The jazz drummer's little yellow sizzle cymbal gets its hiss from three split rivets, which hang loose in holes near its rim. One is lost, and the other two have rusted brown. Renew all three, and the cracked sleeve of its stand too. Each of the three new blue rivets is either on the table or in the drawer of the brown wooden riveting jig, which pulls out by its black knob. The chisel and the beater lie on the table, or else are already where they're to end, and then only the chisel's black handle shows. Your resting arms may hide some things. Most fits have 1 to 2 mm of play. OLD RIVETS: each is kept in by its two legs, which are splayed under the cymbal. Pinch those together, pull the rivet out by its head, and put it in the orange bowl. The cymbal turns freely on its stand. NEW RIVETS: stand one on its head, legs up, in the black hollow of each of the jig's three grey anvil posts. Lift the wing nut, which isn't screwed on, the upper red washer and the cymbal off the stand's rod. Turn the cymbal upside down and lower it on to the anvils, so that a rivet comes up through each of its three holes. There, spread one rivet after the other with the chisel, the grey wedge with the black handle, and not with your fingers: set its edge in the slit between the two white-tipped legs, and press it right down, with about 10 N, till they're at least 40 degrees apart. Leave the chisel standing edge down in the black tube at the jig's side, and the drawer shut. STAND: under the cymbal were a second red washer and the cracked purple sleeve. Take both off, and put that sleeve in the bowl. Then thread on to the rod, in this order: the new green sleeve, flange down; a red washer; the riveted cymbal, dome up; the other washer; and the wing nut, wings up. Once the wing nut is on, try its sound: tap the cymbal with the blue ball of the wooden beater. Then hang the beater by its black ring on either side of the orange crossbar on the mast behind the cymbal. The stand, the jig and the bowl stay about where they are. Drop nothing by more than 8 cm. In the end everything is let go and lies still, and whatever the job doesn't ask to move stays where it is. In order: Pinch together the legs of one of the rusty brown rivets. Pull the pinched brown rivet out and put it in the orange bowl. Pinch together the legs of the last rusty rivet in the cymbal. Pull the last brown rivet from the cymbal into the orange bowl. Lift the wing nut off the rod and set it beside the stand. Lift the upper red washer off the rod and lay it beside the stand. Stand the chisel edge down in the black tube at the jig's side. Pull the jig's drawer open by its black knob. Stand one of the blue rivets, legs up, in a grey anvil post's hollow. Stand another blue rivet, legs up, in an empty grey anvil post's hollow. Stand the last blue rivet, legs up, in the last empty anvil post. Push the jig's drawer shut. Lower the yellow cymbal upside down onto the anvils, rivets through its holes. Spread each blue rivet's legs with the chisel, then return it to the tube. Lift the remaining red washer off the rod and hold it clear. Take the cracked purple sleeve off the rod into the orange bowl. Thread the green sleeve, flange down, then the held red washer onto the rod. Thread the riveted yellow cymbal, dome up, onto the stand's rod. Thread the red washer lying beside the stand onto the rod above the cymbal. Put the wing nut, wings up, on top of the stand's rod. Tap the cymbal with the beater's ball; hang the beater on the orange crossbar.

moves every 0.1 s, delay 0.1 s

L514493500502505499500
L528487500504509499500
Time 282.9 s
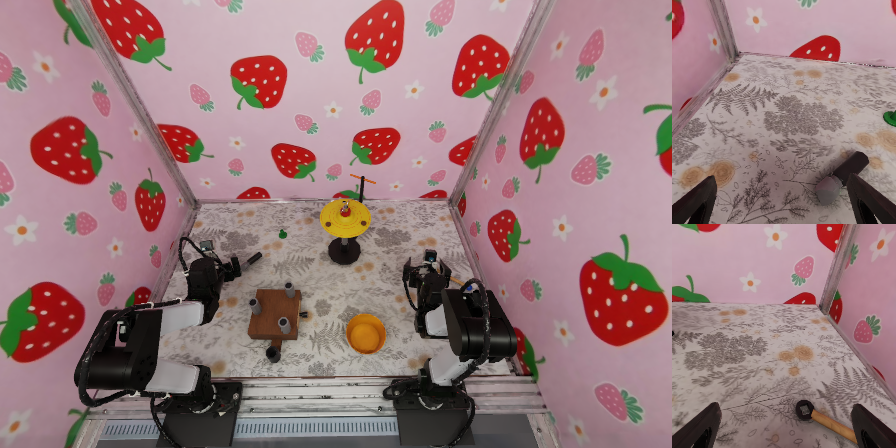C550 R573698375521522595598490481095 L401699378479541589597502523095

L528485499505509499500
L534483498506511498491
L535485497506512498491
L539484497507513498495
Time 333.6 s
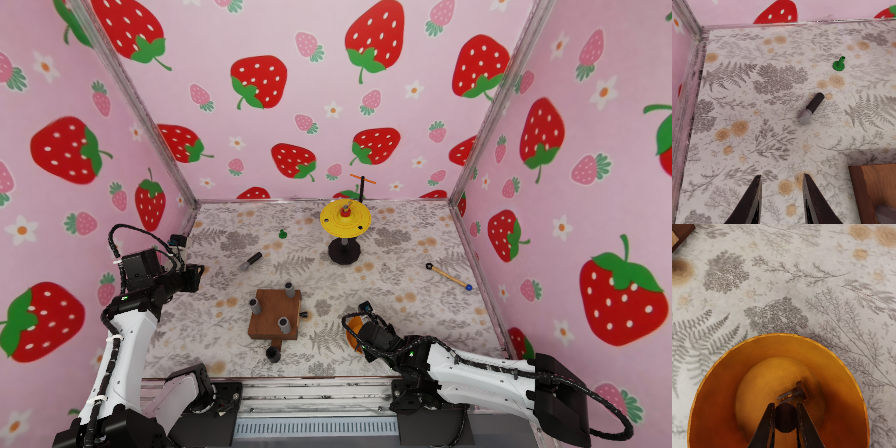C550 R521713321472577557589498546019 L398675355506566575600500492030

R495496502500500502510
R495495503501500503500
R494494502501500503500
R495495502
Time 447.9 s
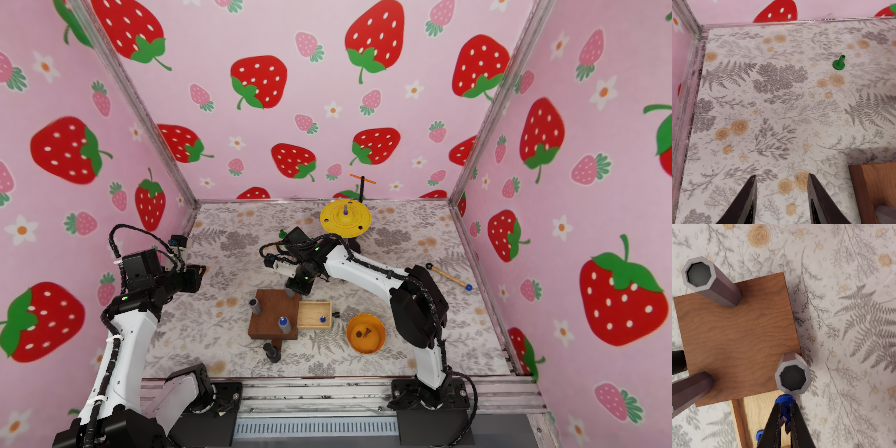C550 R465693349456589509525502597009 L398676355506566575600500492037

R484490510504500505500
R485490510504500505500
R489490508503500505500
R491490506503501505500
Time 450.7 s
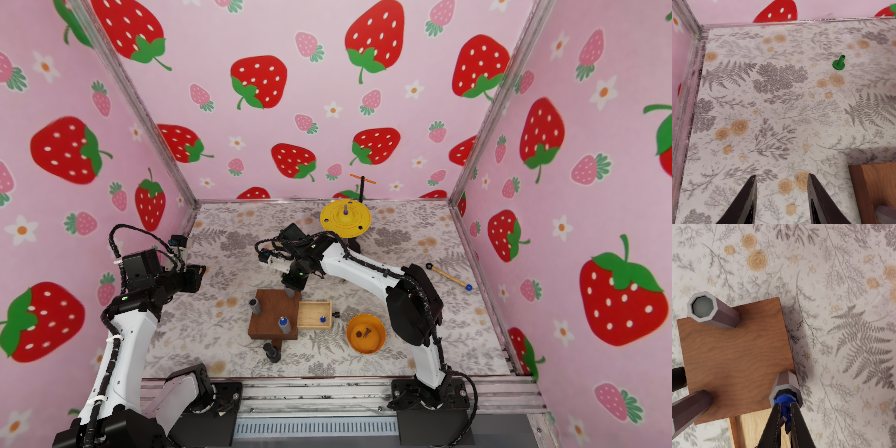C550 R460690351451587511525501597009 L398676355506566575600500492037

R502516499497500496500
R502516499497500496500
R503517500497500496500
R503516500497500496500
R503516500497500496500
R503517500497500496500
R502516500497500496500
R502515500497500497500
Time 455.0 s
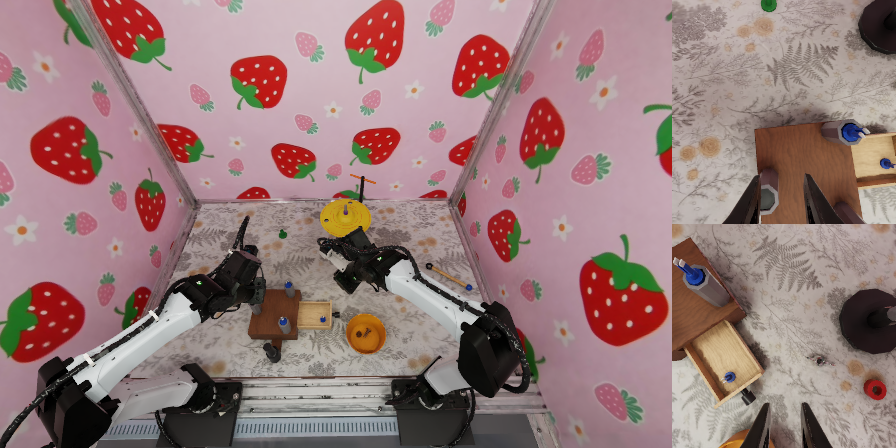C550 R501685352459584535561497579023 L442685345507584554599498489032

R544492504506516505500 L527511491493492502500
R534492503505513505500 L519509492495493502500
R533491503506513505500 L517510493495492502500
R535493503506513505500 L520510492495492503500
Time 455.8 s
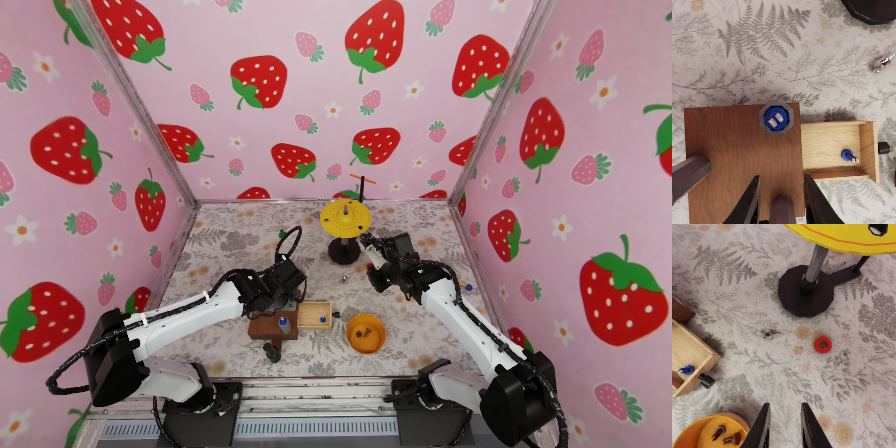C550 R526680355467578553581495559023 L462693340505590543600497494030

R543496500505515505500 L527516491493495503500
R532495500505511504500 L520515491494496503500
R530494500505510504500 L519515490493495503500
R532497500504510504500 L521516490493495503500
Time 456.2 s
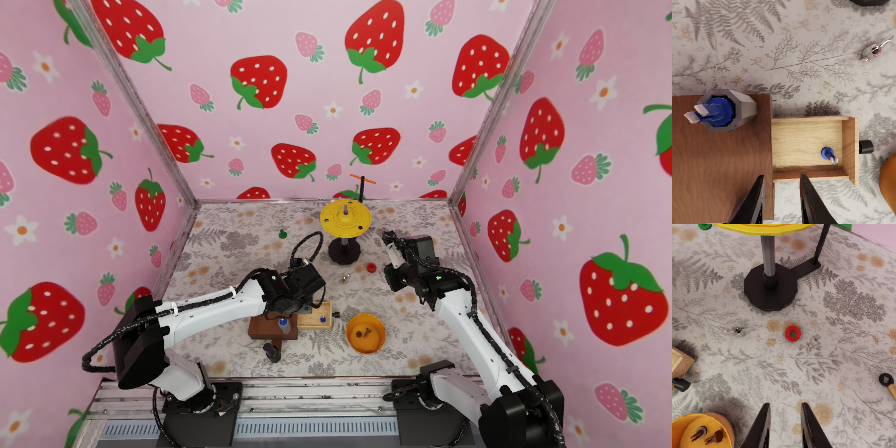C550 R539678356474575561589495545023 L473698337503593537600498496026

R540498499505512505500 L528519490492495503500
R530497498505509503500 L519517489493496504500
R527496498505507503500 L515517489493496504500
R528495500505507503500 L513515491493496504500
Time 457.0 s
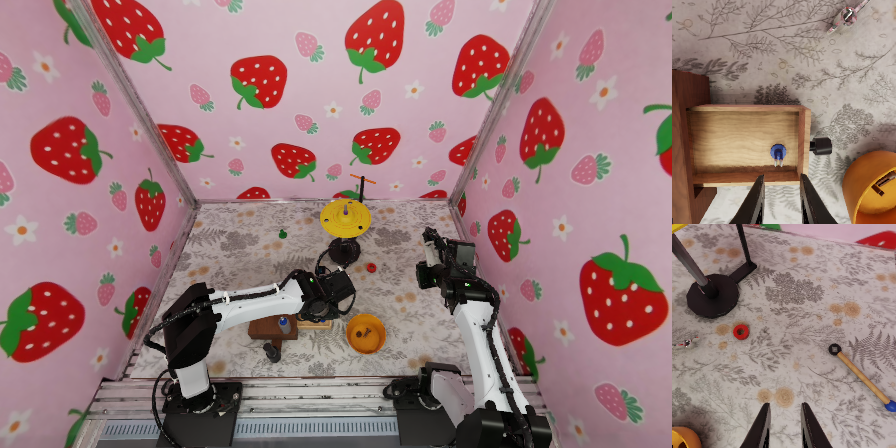C550 R562676356488571569598498519023 L489707334504596528600496500026

R513497501505502502500 L494503497498498504500
R511497501505502501500 L493502498499498504500
R509497501505501501500 L493503498499498505500
R507497502505501501500 L492503498499498505500
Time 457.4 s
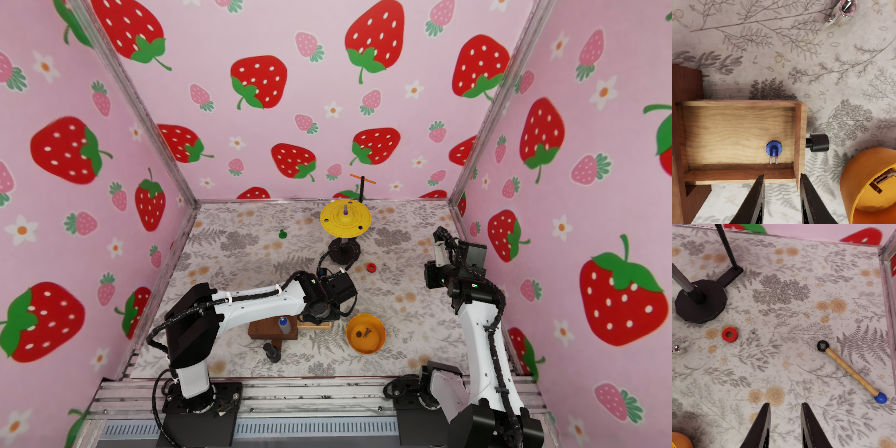C550 R568676356490570571599500513023 L489707333504596527600496500026

R506497502505501500500 L493503498499498505500
R506498502505501500500 L493503499499499504500
R507498502505501500500 L495501500
R505498501505500500500 L497500501
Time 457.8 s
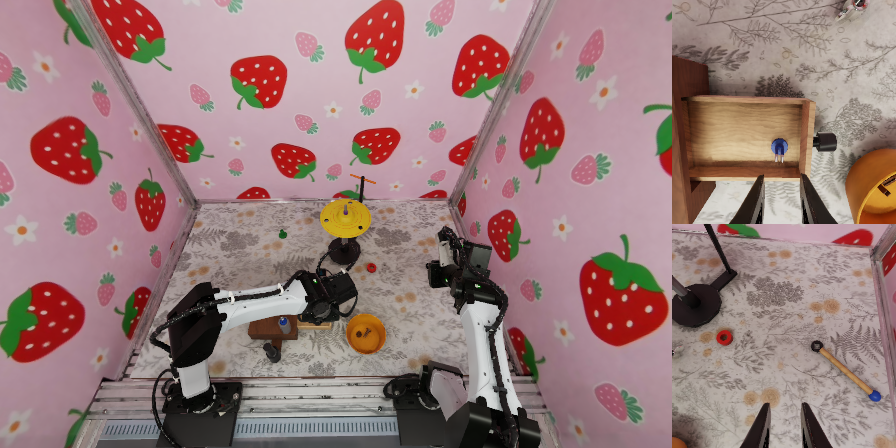C550 R570675356492569572599500511023 L488708333501597525600499502026

R502499501504499500500
R499499501504498500500
R498499501504498500500
R498500501503499500500
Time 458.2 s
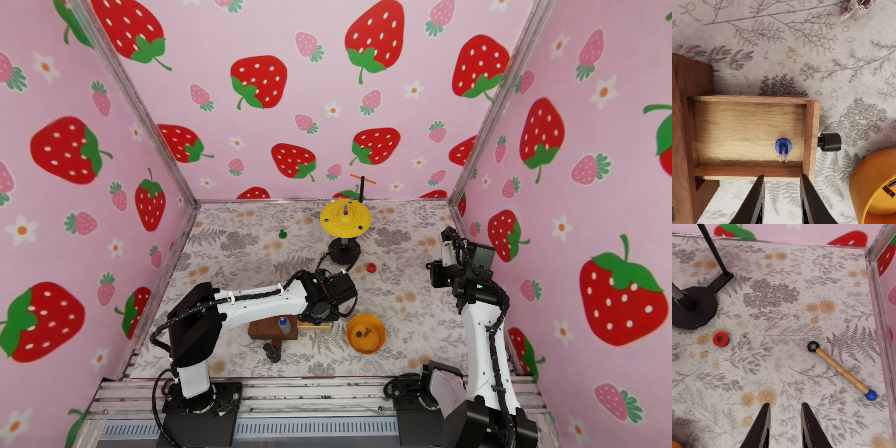C550 R571675356493568573600501510023 L488708333499597526600500502026

R499500501503499500500
R499499501503499500500
R499497501
R500497501
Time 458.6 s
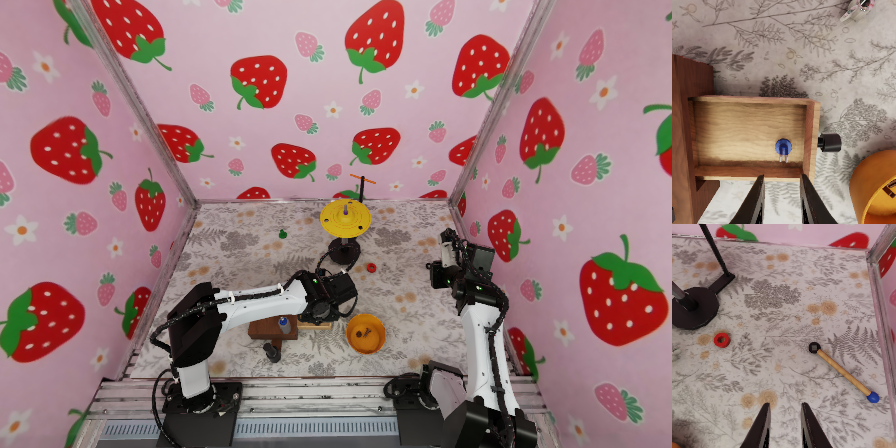C550 R571675356492567574599501510023 L488708333499597526600500502026

hold
hold
hold
R500502499
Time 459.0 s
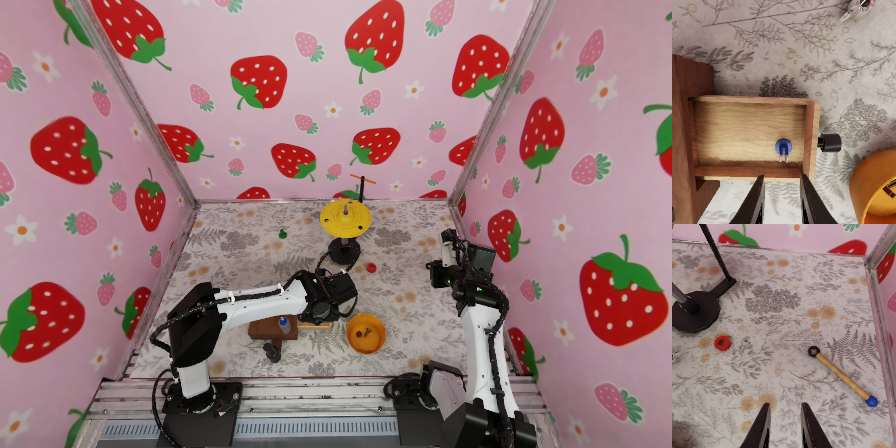C550 R571675356492566575599500511023 L488708333499597526600500502026

R500502499
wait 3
L503509501501500499500
L506517502501500498500
L506520503501500498500
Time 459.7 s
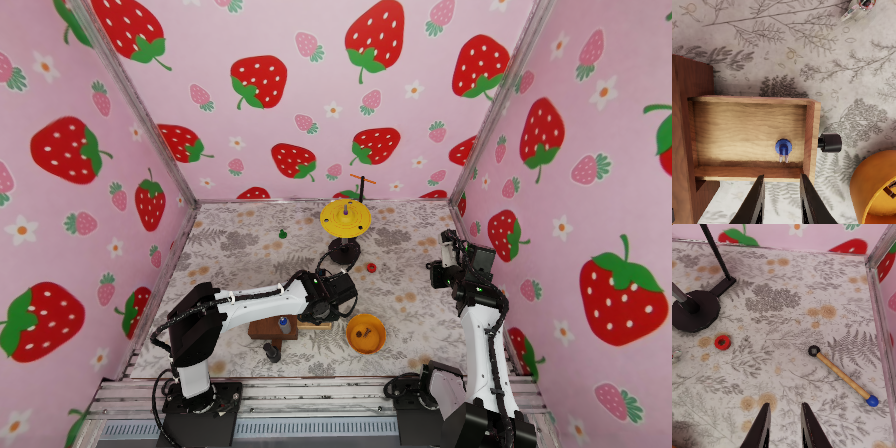C550 R571675356492566575599500511024 L489709333500596526600499502026

L501523501
L498521499
L497518499
L497515499
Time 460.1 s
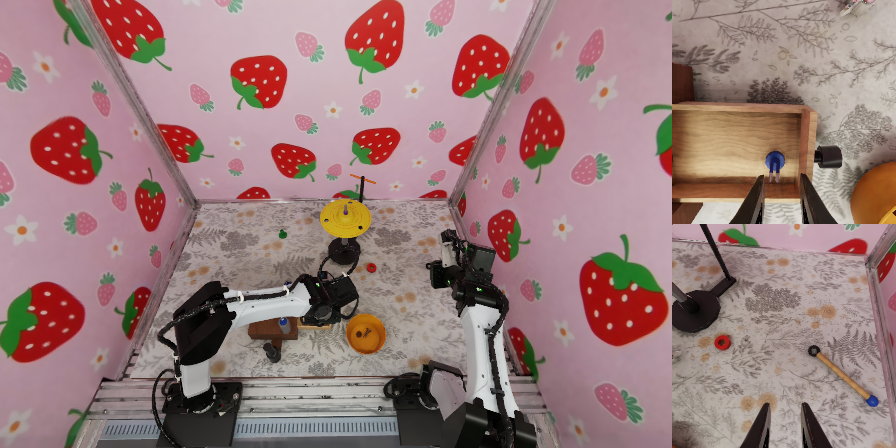C550 R571675356492566575599500511024 L489714334501596527600499502026

L496514499
L495514498499500502500
L495515498
L494516498
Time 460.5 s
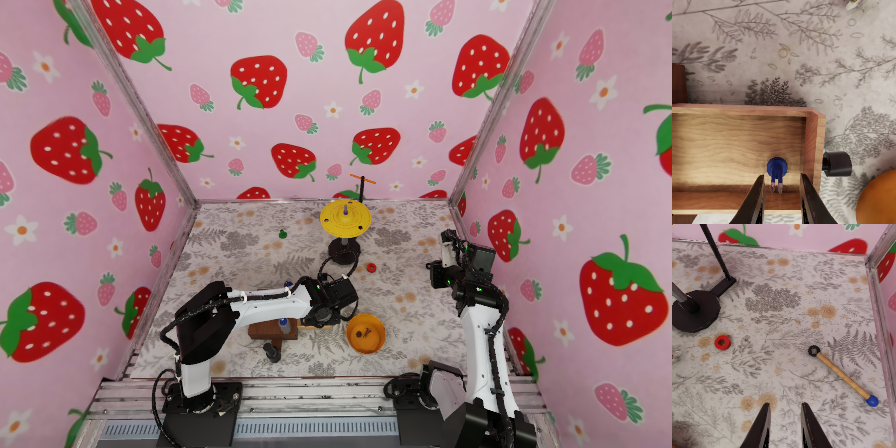C550 R571675356492566575599500511024 L489716334500596527600499502026

L494512498
L495509497
L495507498
L495507497
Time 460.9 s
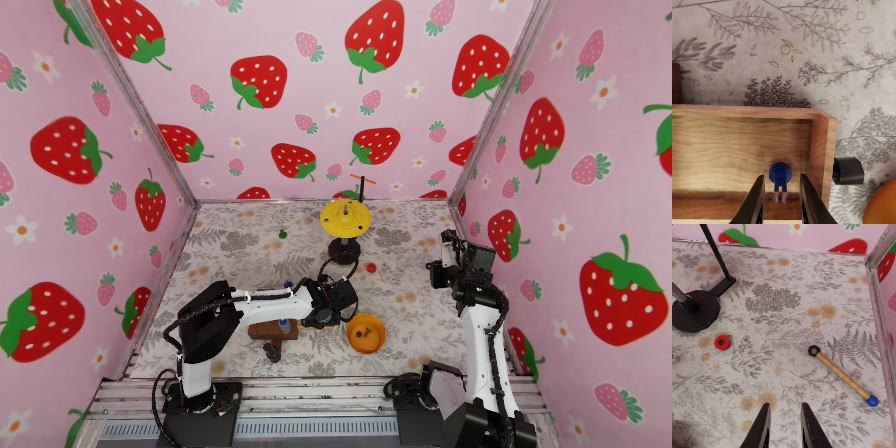C550 R571675356492566575599500511024 L489718334500596527600499502026

L495507498499500501495
L495507498499500501495
L496505498499500502495
L497503498499500501495
L498502499499500501495
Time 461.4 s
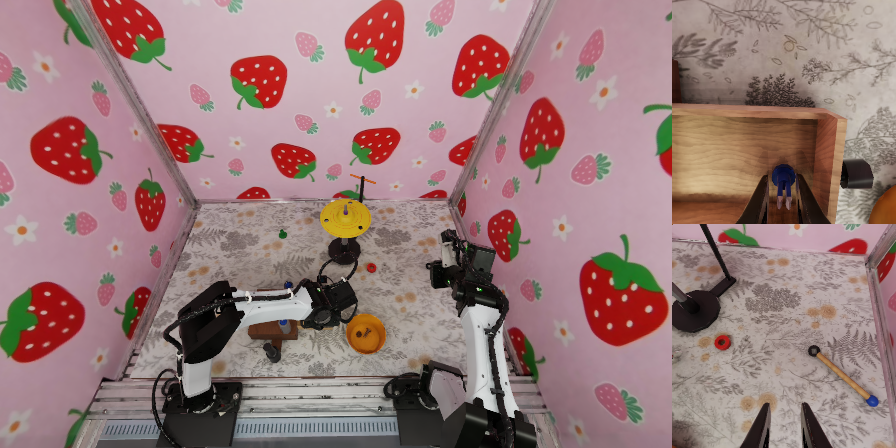C550 R571675356492566575599500511024 L488719334500596527600500502019

L498501499499500501495
L498500499499500501495
L499500499499500500495
L500500500499500500495
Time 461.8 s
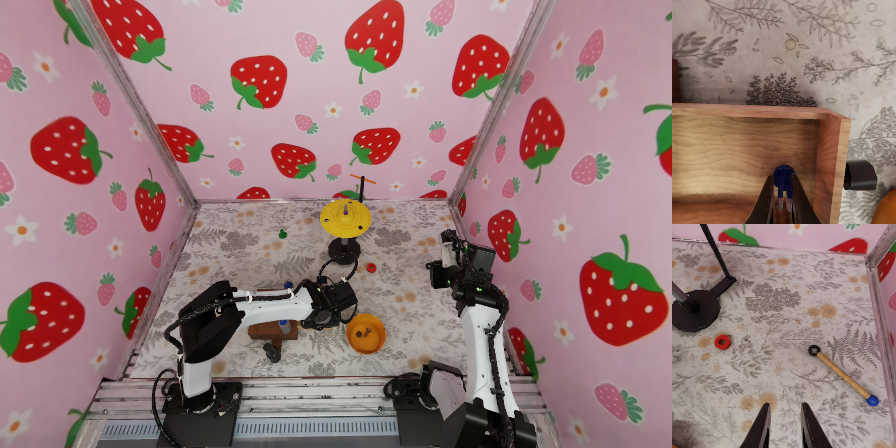C550 R571675356491566575599500511024 L488720334499596526600500502011

L500500500500500500495
L500500500500500500495
L500500500500500500495
L500500500500500500495
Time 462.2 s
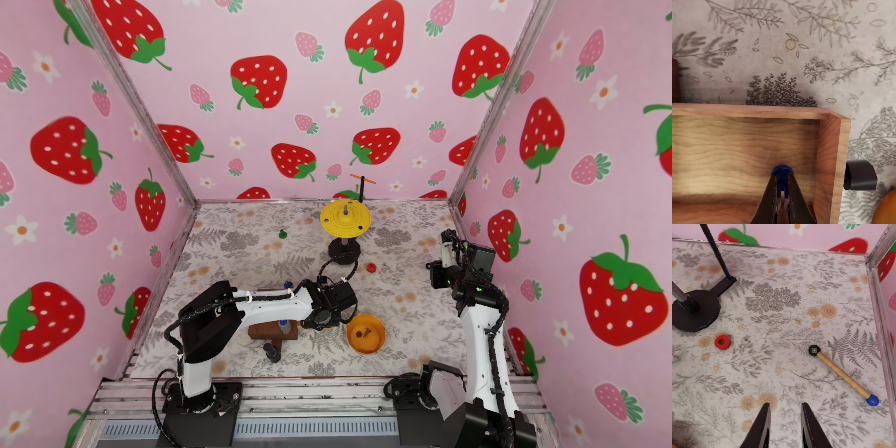C550 R571675356491566575599500511024 L488720334499596526600500502008

L500500500500500500508
hold
hold
hold
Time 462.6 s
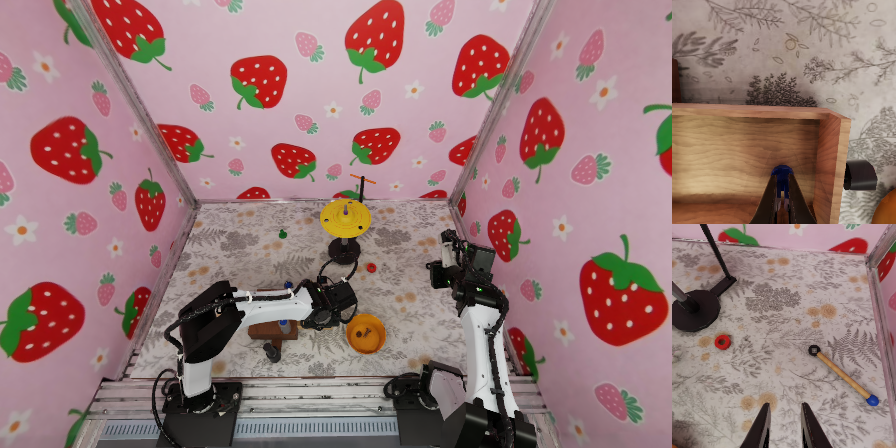C550 R571675356491566575599500511024 L488720334499596526600500502009

L500485500
L499471500
L494458500
L491447502
L477449502
L466455502
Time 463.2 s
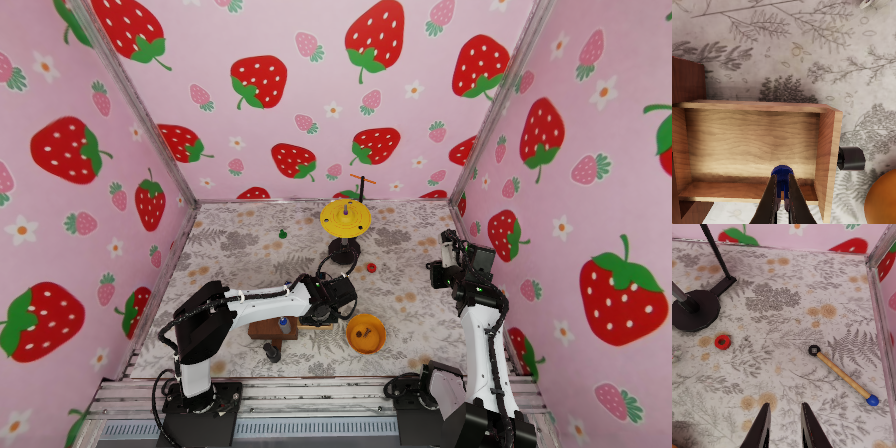C550 R571675356491566575599500511024 L486712334498597526600502502009

L458465501
L453474499
L454479499
L455479499
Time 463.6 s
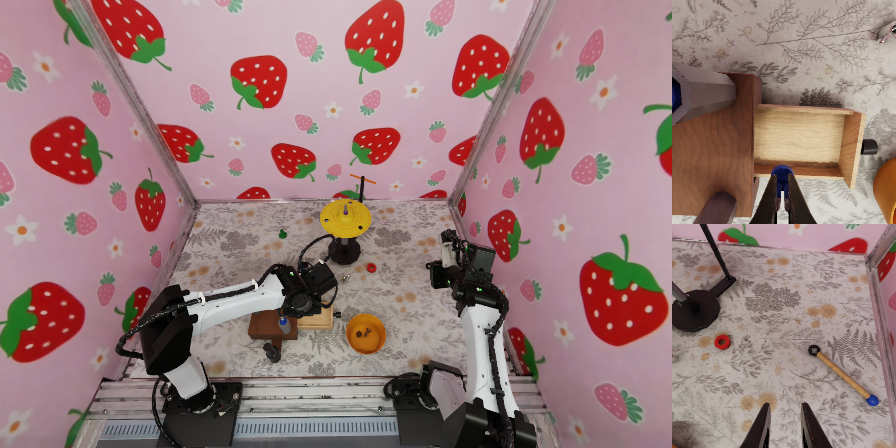C550 R571675356492566575599500511024 L474702336499596527600500504009

L469482498
L470482498500503499500
L468482498500503499500
L459481499
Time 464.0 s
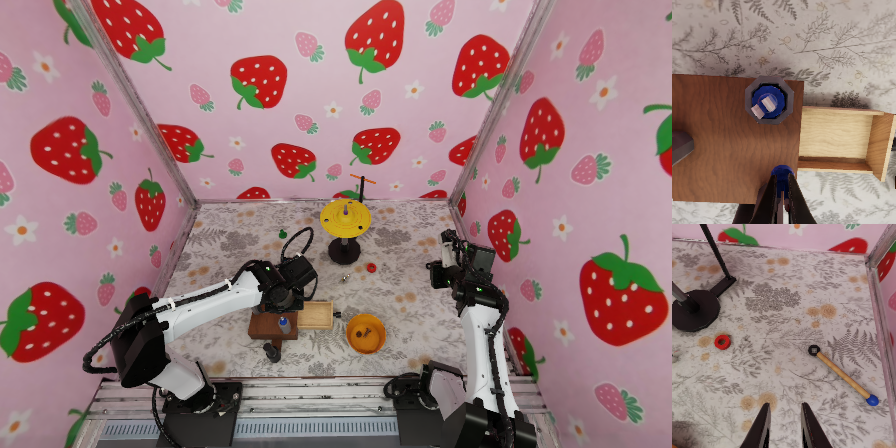C550 R571675356492566575599500511024 L463698337498597526600501504009

L468482498
L470482497501503500500
L472485496500504500500
L469486497
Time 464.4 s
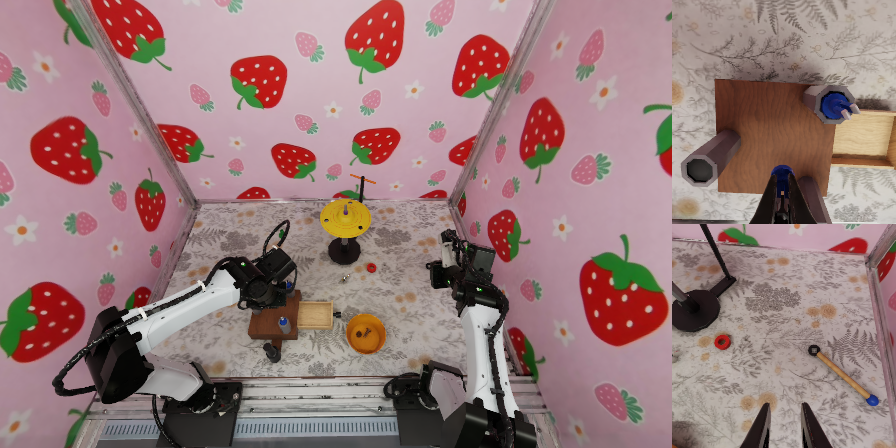C550 R571675356492566575599500511024 L451693338498596526600501504009

L472486497
L479488496500503499500
L484494496500503500500
L487498496
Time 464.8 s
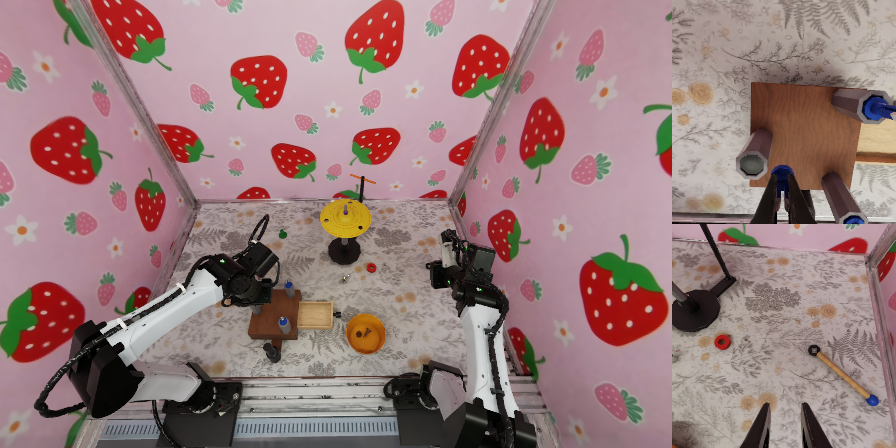C550 R571675356492566575599500511024 L443690338498597526600501504009

L489500497
L490500498
L492498499502502498500
L493498500503502497500
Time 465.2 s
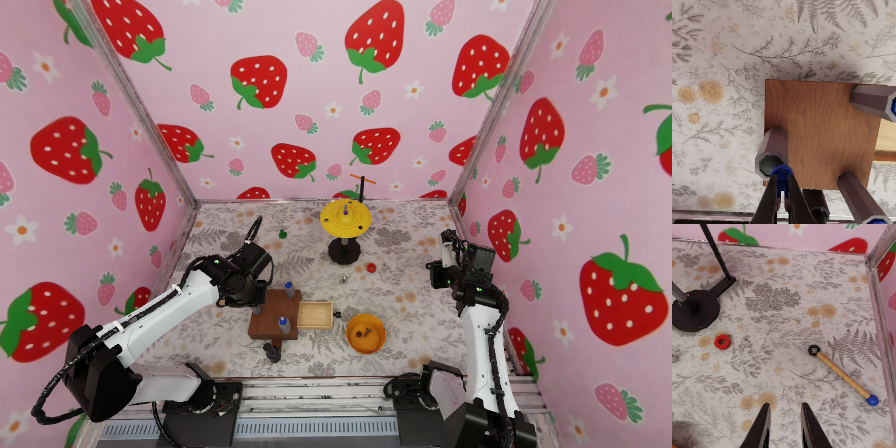C550 R571675356492566575599500511024 L439692337496597523600503503009

L494497501503502497500
L497496502503501497500
L501495502504501497500
L503495502504501497500
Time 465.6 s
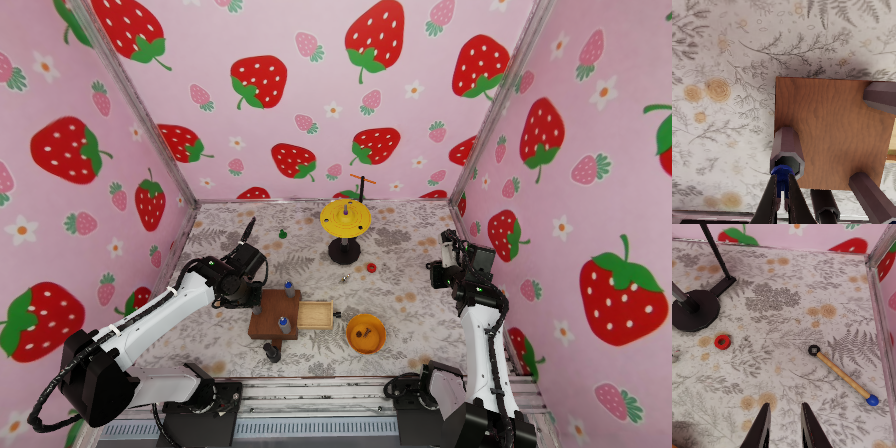C550 R571675356492566575599500511024 L436693337496597523600503502009

L503495502504501497500
L503494502504501497500
L503494502503501497500
L503494501503500497500
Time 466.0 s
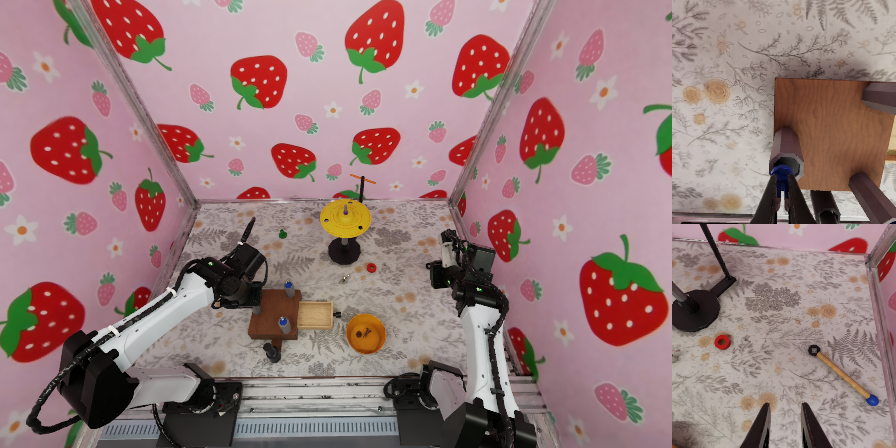C550 R571675356492566575599500511024 L436693337497597524600503502009

L502497501
L501498501
hold
hold
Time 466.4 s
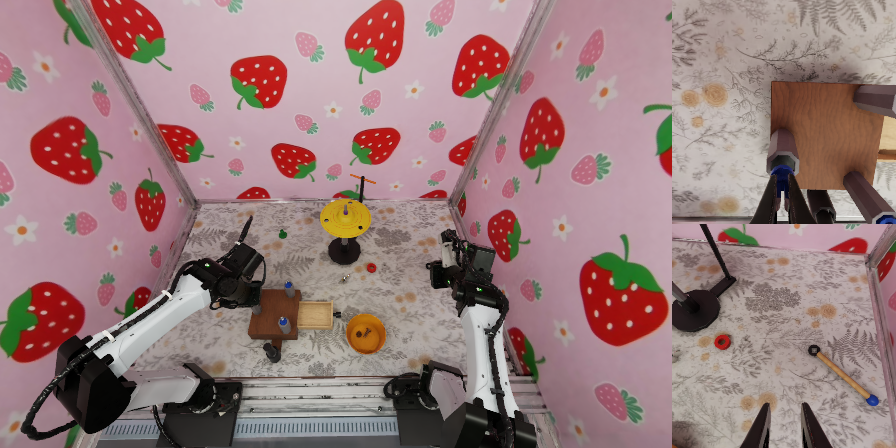C550 R571675356492566575599500511024 L437691337499596526600500501009

hold
L500502499497500501500
L499504497494500502500
L499505498492500502500
L499504498492500503500
L501500502494500502500
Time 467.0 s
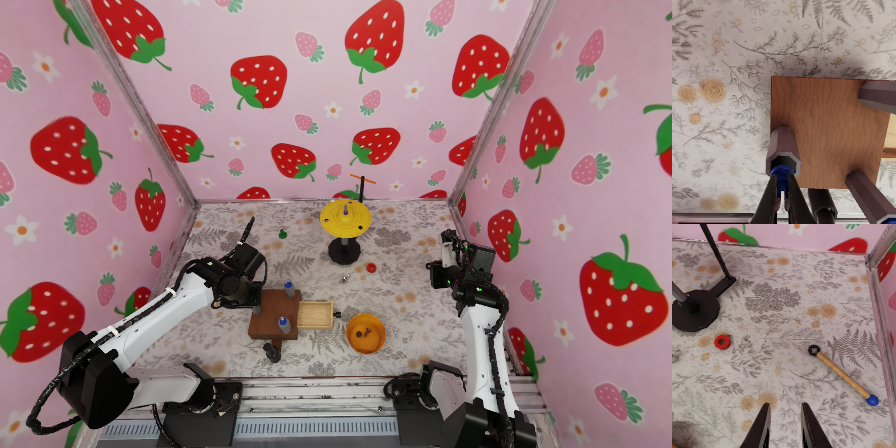C550 R571675356492566575599500511024 L436694337498598521600502502009

L502498505496500501500
L501500503497500501500
L499503501497500501500
L499504499497501501500
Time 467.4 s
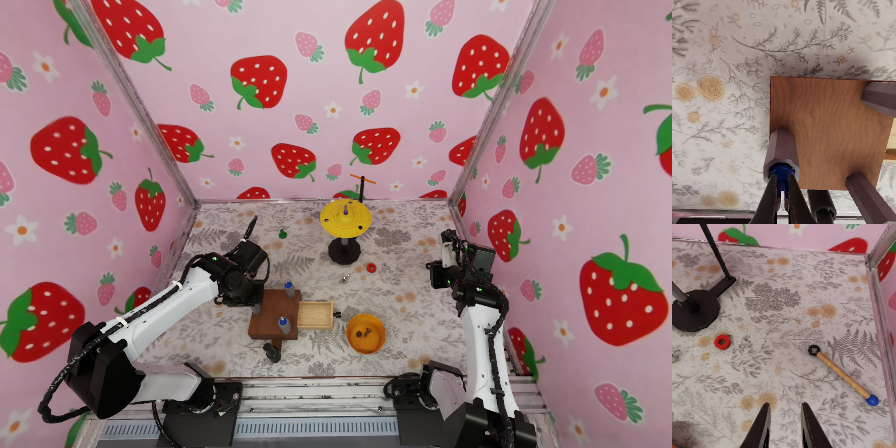C550 R571675356492566575599500511024 L437694337498598519600502502009

L499504499
L499503499
L499503499
L499503499
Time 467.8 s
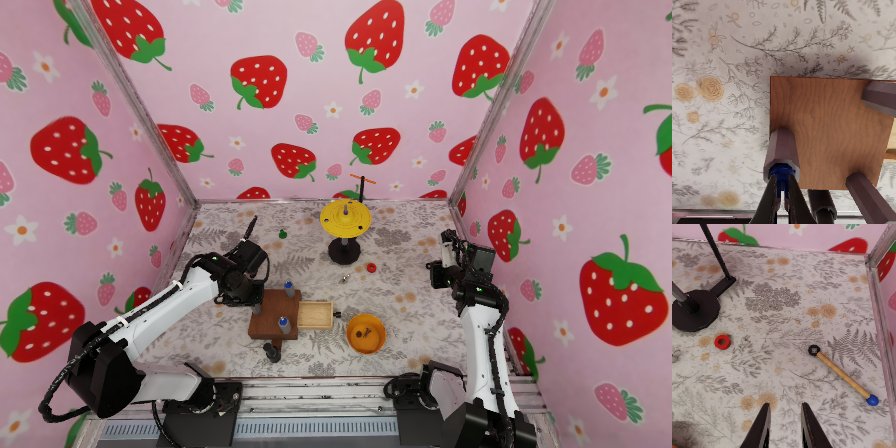C550 R571675356492566575599500511024 L437694337498598518600502502009

L499503499
L499503499
L499502499
L500502499
L500502499
L500502499
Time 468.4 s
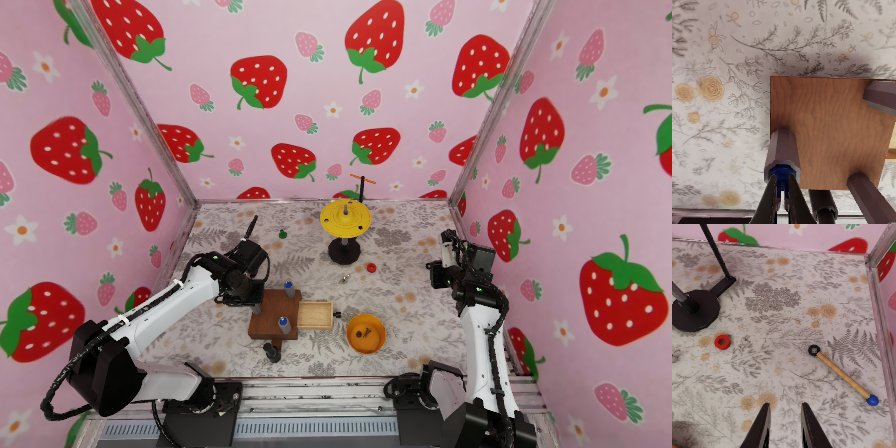C550 R571675356492566575599500511024 L437694338497598517600503501009

L499502498
L500502499
L500502499
L500502499
L499502499
L499502499
L499502499500500500515
L499502499500500500515
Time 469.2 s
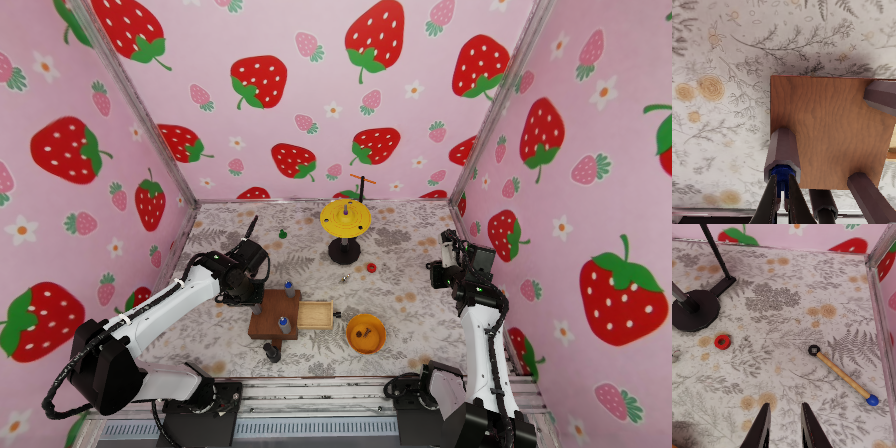C550 R571675356492566575599500511024 L437695337497599516600503501014

L499500499500500500509
L500496501
L500496502
L500496502
L500496502
L500496502
L500496501
L501497501
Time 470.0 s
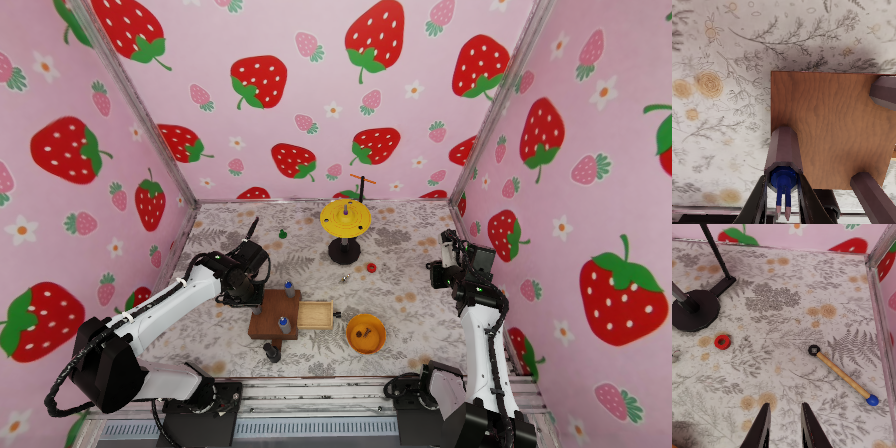C550 R571675356492566575599500511024 L436695337497599515600503501023

L500498501
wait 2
L501489500
L502479498
L503470497
